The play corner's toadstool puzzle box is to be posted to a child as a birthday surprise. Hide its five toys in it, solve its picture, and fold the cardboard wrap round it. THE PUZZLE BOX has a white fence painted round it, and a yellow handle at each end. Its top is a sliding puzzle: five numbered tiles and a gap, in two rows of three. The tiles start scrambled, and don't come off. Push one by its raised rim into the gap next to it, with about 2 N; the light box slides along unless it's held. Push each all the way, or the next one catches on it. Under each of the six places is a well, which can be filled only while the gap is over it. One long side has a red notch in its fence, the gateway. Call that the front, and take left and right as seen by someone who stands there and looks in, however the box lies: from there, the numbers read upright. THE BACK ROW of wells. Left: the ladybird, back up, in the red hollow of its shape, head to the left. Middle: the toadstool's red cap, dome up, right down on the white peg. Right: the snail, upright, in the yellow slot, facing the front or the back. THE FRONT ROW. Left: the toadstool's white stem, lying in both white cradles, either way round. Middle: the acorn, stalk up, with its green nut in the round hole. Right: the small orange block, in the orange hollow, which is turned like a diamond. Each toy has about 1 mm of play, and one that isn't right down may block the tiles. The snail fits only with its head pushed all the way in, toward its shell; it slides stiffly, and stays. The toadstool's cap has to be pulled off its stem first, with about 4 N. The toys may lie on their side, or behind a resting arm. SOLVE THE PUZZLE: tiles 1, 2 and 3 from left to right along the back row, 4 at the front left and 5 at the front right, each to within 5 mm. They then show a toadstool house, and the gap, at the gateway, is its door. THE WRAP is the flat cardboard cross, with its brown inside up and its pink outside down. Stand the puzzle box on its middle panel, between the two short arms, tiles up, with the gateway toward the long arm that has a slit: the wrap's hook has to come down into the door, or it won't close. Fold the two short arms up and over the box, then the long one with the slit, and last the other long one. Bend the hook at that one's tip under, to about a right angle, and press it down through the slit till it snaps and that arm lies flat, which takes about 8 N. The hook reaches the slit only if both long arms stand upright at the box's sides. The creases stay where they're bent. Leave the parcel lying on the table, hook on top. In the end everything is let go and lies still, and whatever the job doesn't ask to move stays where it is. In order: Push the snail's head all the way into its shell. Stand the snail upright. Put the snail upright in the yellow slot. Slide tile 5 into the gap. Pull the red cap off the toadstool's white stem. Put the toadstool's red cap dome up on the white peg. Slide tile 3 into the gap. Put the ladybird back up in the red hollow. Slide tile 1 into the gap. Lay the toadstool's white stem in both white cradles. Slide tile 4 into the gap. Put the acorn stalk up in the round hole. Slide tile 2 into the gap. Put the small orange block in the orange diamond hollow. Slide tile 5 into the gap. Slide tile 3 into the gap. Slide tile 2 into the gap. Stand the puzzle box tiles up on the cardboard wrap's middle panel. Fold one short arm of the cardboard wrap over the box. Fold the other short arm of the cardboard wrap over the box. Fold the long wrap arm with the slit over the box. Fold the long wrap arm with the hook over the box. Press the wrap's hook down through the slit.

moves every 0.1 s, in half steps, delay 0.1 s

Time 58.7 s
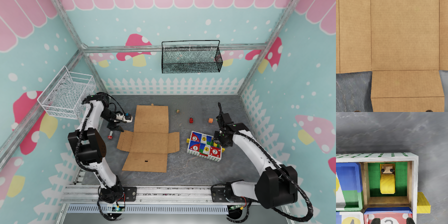C554 R575698337509597522595499469025 L432687358542591498493501400056

R493490512
R493490512
R493490512
R493490512
R493490512
R494490511
R495494509
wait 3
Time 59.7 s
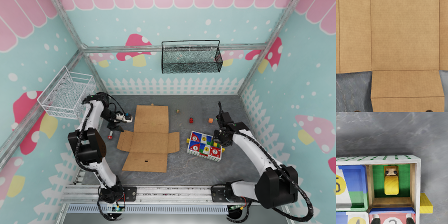C554 R575697338508597523595500468025 L432687358542591498493501400056

R460516528496504503495 L494510515502460501484
R420530557494506508495 L488518532505416503484
R421554560494504508490 L484524526505388503491
R445568548497504505490 L480512525512374504500
R480554521501504503492 L471508525513372505500
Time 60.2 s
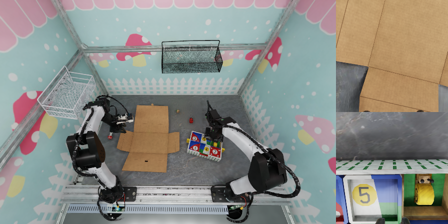C554 R563705345506598517595500469012 L432693356539592511534497406041

R496540507500502500494 L464512524513372505500
R505532491498502499495 L453518525514378503500
R508530484494500499495 L442520524517380502500
R511530479492500498500 L416516525524394502500
R512530477489500499500 L392514528529404502500
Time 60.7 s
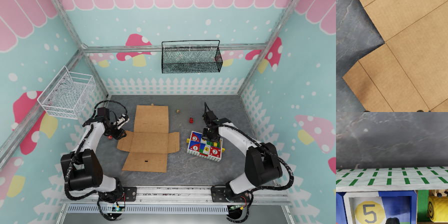C554 R563709345506598517595500468000 L426700352521592531587497450041

R516534470486500497500 L369510530530414503500
R517538464482500495505 L361508528531422505500
R527544453478498490500 L372508520526436507500
R535548444473498488500 L383510510521444507500
R563554429469498486500 L420500514519464508500
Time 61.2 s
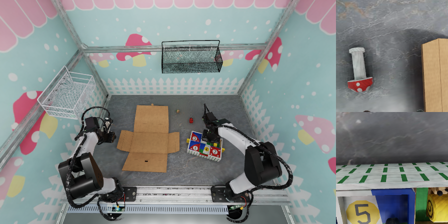C554 R563710344506599514595499468000 L404706351504590544600497496041

R591558415466496484500 L450496517516480508500
R602556411467498485500 L474492520513490509500
R599556412469498486500 L479492518511494508500
R577554419468498488500 L482492517509496509500
R567554422470498488500 L483492516509496509500
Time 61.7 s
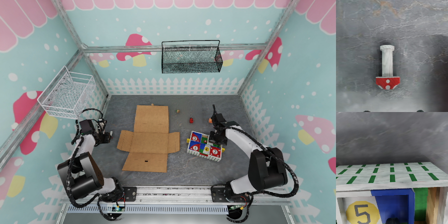C554 R575710340507599513594497467000 L400707351501588547600498503041

R557554424470500488500 L484492517507496508500
R554554424470500488500 L483492516507496508500
R547554425468502488500 L483492516507496508500
R545556424466502484500 L483492516509496509500
R544556426466502484500 L483492516509496509500
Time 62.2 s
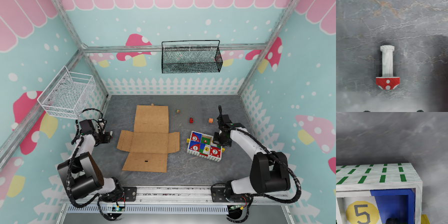C554 R578710339506599514594499467000 L400707351501588547600498503041

R540556429467502485500 L483492516507496508500
R526542451478500490500 L484492514507496508500
R511528474490498497500 L484492514507496508500
R508514489499498497500 L482492513507496508500
R508498502505498498500 L482492513507496508500
R509482496502500496500 L484492514507496508500
R512464490500504496500 L484492514507496508500
R484444496506506494500 L484492514507496508500
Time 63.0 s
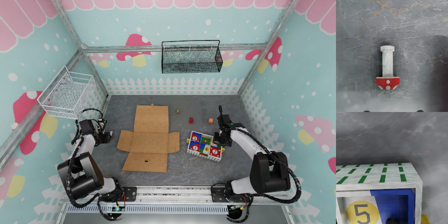C554 R578710339505599513594499467000 L400707351501588547600498503041

R455428503513508493500 L484492514507496508500
R434428508517502493500 L484492514507496508500
R430436508516498495500 L484492514507496508500
R465460502510502494500 L484494514507496508500
R494478499506504494500 L489494512506498506500
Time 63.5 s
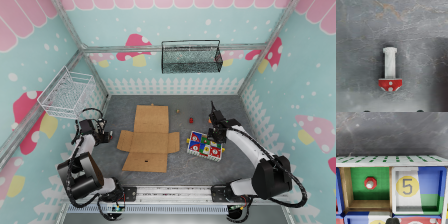C554 R564697342505597522596501471000 L398706352498587549600500504041

R514490496503506495500 L494498508
R518494496503506495500 L496500503
R516494500503504495500
R516492500503504495500
R514494499503504495500
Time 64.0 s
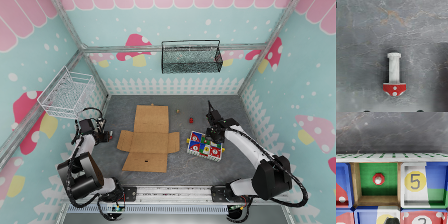C554 R564697341506597521595501470000 L398706353497587550600501505041

R513492500505504496500
R513492500505504496500
R513492500505502496500
R513492500505502496500
R513492500505502496500
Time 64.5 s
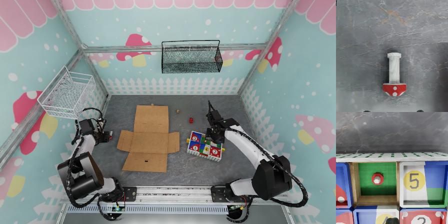C554 R564697341506597521595500469000 L398706353497586550600501505041

R513492500
R513492500
R513492500505502496500
R512494499
R509498500
R505502498
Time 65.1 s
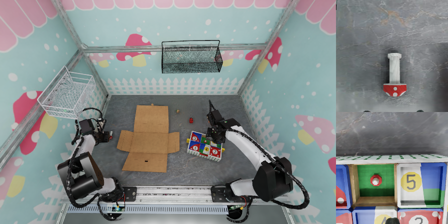C554 R566696341508597524595500469000 L398706353497586550600501505041

R505504498
R504504497
R503504499
R503504499
R503504499
R503504499
R501504498
R501504498 L500522513482496500500
R501504498 L500546525466494500500
R501504498 L501556537458496498500
R501504498 L502550539461496497500
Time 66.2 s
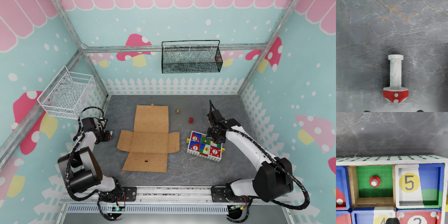C554 R566696341508597524595500468000 L398712357497592539600501505041

R501504498 L498534526469496499500
R501504498 L498526517476496498500
R501504498 L501520507479498498500
R501504498 L502518501481498497500
R501504498 L504512502486498497500
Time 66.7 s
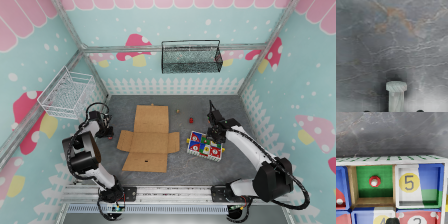C554 R566696341508597524595500468000 L397718362497596527600501505041

R501504498 L504510502489500499500
R501504498 L502506501492500498500
L502504501492500498500
L503502499494498499500
L503502499494498499500
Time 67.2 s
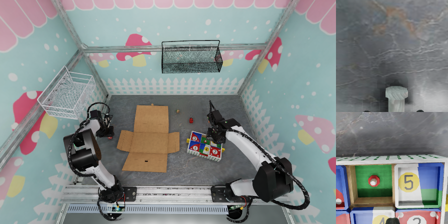C554 R566696341508597523595499468000 L397719362497597525600502505041

L503502499494500499500
L503502499495500497500
L503502499495500497500
L503502499495500497500
L503502499495500497500
L503502499495500497500
hold
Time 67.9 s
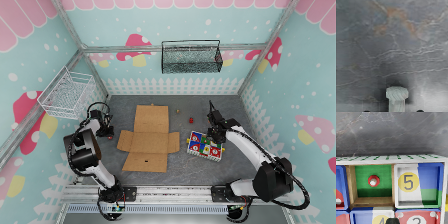C554 R566696341508597523595499468000 L397719362497597524600501505041

L504502497
L504502497
hold
hold
L501500503500500500495
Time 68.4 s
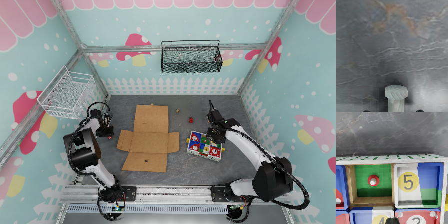C554 R566696341508597523595499468000 L398719362498598522600501505041

L501500503500500500495
L501500503500500500490
L500500500500500500490
L500500500500500500490
L500498500500500500490
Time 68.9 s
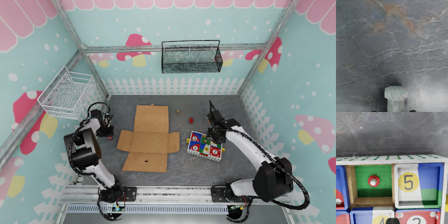C554 R566696341508597523595499468000 L398719362498598522600501505025

L500498500502500501490
L500500500500500500490
L500500500500500500492
L500500500500500500494
L500500500502500501494
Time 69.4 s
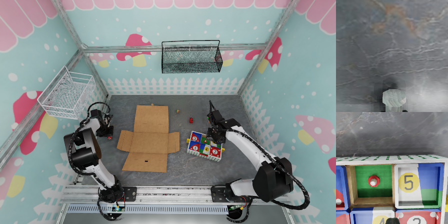C554 R566696341508597523595499468000 L398719362498598522600501505013

L500500500500500500495
L500500500500500500495
L500500500502500501505
hold
hold
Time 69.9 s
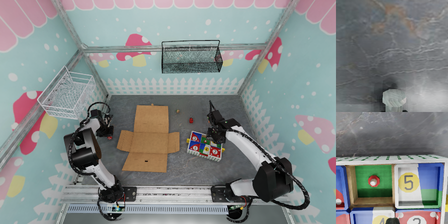C554 R566696341508597523595499468000 L398719362498598522600501505013

hold
R503498506503502499540 L513468505525504500500
R507496513506502497540 L529436509547508500500
R475486516527488483539 L547412489556510501500
R440476518547474471517 L555394482557508499500
R393462509564456464509 L577400487532508499500
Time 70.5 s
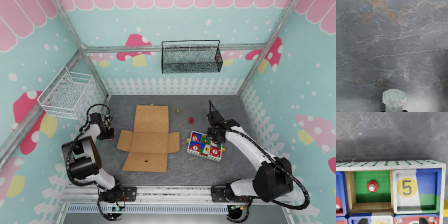C554 R563697341514594530597494475055 L403711357498592539600501503013

R370442510580450465500 L601420488504506497500
R360432511589454468500 L629438501479506493500
R355432509592458472500 L634442504464502492500
R352430505593466479500 L636448509462494486500
R349432503591470483500 L641466503459488478500
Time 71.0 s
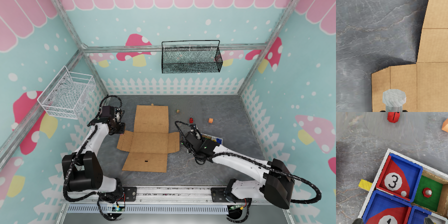C554 R532692337508567574596475512055 L430695362507593536600496491013

R347434498585478489500 L647486488457482470500
R345430492582482496500 L651492485455478465500
R348432491575486504500 L655494485455478460500
R350430492567488511500 L659492487456478459500
R380442517552492514500 L660490485459478458500
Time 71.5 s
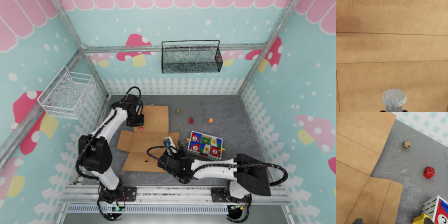C554 R502690333494530595588456519055 L462693364523596515597477500013

R405452542537492515500 L660488485459480458500
R445460561521500516500 L640488493466486466500
R475468573513506514500 L618492500474492472500
R482470551508502515500 L570494496481494481500
R478474524504498514500 L532496490486496488500
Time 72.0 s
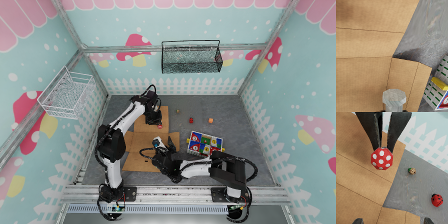C554 R495690343496518598587453512055 L489692366540592501591460510013

R472476506504494514500 L510494490490496493500
R471478498502494513500 L504492493494498494500
R473478499502494513500 L502492496496498495500
R473480499502494513500 L502494496496500495500
R473480499502494513500 L502494496496500495500
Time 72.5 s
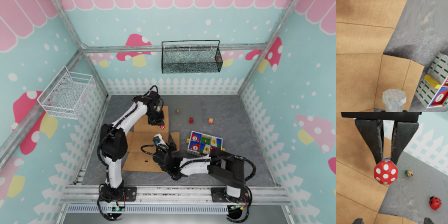C554 R495690344496517598587453512055 L490692364541591499591460512013

R473480499502494513500 L504494497
R474480498502494513500 L502494496
R476480498502494513500 L502496496
R476480498502496513500 L502496496
R476480498502496513500 L502496496
R476480498502496513500 L502496496
R476480498502496513500 L502496496
R476480498502496513500 L502496496
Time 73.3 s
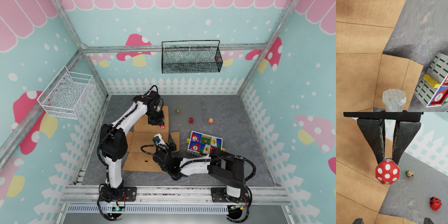C554 R494690344496517598587453512055 L490692364541591499590459512013

R476480498502496513500
R479484498502496513500
R485490499502496510500
R491496500499498506500
R496498500
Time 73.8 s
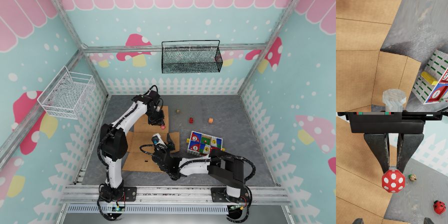C554 R492688344493516598589456513055 L490691364543590497590458513013

R496498500
hold
hold
hold
R492490523510492503500
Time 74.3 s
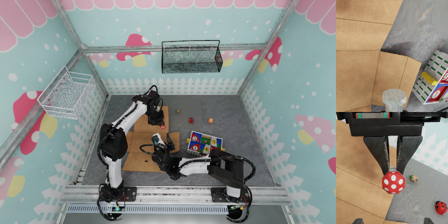C554 R491687344493516598590458513055 L490691364543590497590458513013

R486482543518488505500
R484476551521486507500
R498488551517492502500
R502496539509494500500
R502504530
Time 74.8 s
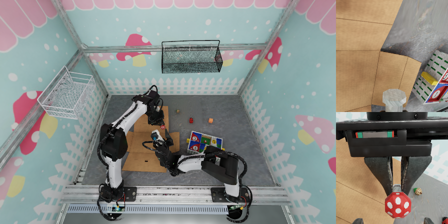C554 R489686352488509599590459515055 L490691364543590497590458513013

R501506523503498499500
R501504523
R501498523503500499500
R501494523
R501492519
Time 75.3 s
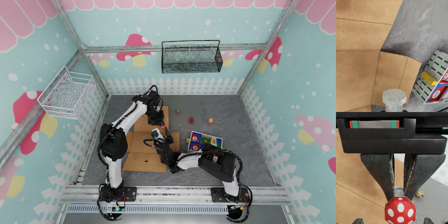C554 R489688355487509599589457515055 L490691364543590497590458513013

R502494517502502501500
R502494517
R504494518
R504498518
R504502514
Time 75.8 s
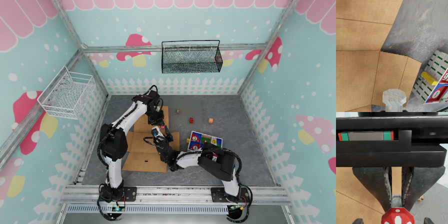C554 R489687357488508599590458514055 L490691364543590497590458513013

R503502511
R503500506
R503500506
R505500507
R505500507
R505500507
R505500507
R505500507
R503500506
hold
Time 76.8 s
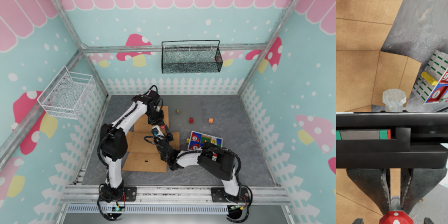C554 R489688359488509599589458514055 L490691364543590497590458513013

hold
R498498499502500501495
R500498500501500503495
R498498499501500503490
R500496500501500503490
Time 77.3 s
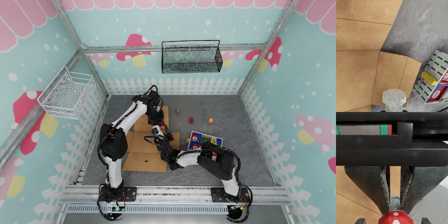C554 R489688359488509599589457514048 L490691364543590497590458513013

R500496500501500503490
R500496500501500503490
R500496500501500503490
R500496500501500503490
R498496499501500503490
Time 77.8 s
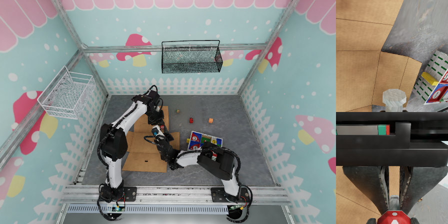C554 R490688359488509599589457514030 L490691364542591498590458513013

R499496497501500503490
R499496497501500503490
R499496497501500503495
R499496497501500503495
R498496499501500503495
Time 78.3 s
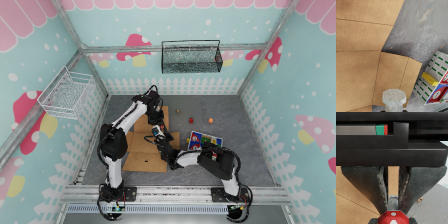C554 R490688359488509599589457514029 L490691364542591498590458513013

R498496499501500503505
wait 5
R501498498 L499500511504498500500
R501500498500500500500 L496500520508498502500
R497494494501500503500 L496500534515498501500
R492490489503498504500 L495500547520496501500
R490488485 L494502558524494502500
R486482479503496506500 L492502570529494502500
R485480474503494506500 L491504577530492503500
R479478466503494506500 L488504578532492504500
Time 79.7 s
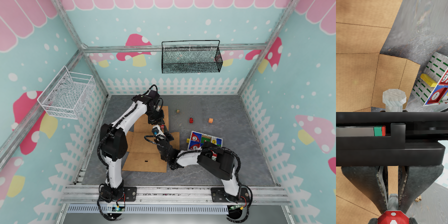C554 R489687358488508599590458514029 L490691368543590504589457511013

R488482467 L487506545518494505500
R505484473500502500500 L490508510504498505500
R517486477498506499500 L492508485493500505500
R524488476497506496500 L494508474487502502500
R524490476498506495500 L496506466485502503500
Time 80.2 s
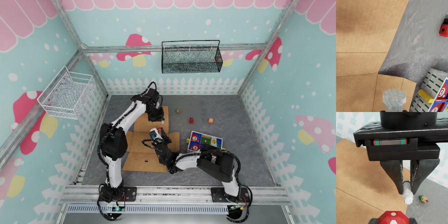C554 R486686353485506599591461516029 L490691372543590509589456511013

R526496477497506494500 L498506465486502501500
R523500483496506491500 L499504468486502501500
R524500481496506491500 L497502471488502501500
R525498479496504491500 L498502470488502501500
R524498476498504492500 L501500469488504501500
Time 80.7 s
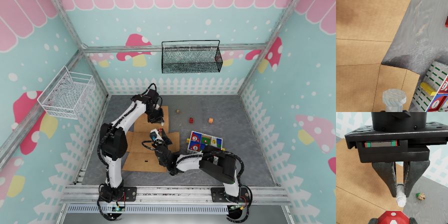C554 R487685351487507599591460515029 L489692369543590503589457513013

R522498476498504492500 L502498467488504501500
R521498482498504492500 L502498471490504502500
R521500486498504492500 L502498476493502501500
R521500491498504492500 L500498482
R521500491498504492500 L500498484
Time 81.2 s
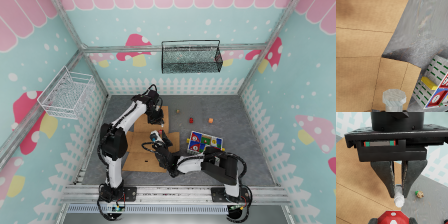C554 R487684349487507599590460515029 L490692366543590500590457513013

R518500492498504492500 L499498486
R518500492498504492500 L499498486
R518498492498502495500 L499498486
R518498492498502495500 L499498486
R516498491498502495500 L499498486
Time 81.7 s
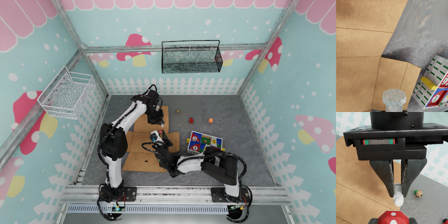C554 R488685349487508599590459515029 L490692366543590500589457513013

R516498491498502495500 L499498486
R516496491498502495500 L499498488
R516496491498502495500 L498498490
R516496491498502495500 L498498492
R516498491498502495500 L498498492
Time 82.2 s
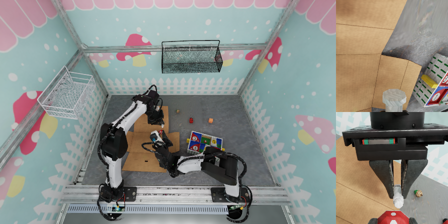C554 R488685349487508599590459515029 L490692365543590498590458513013

R515498492498502495500 L498498492
R513498493 L499498493
R512500495498502495500 L497498494
R512502495498502495500 L497498494
R512500495498502495500 L497498494
R512500495 L497498494
R512500495 L498498495
R512500495 L498498495
R512500495 L498496495
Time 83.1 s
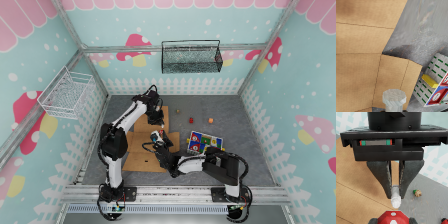C554 R489684348488508599590458515029 L490692365543590498590458514013

R509500496 L497496496
R506502497 L498496495
R503504499 L499496497
R501504498 L499494497
L499494497
